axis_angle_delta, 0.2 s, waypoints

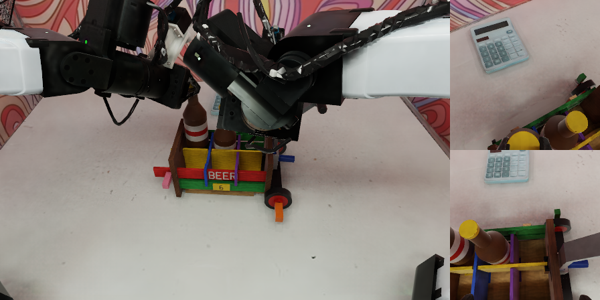R 270 -79 204, 76 -3 -65, -13 -99 -11, 68. L 352 42 214, 69 -47 -55, -57 -82 -1, 21. Camera -127 -34 495, 74 2 -68, 0 -100 -3

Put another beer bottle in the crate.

right position: 0.0 0.0 0.0; rotation: -0.87 0.12 -0.49 0.1; gripper: 6.9
left position: 0.1 0.0 -0.3; rotation: 0.01 1.00 0.03 0.6; gripper: 0.0
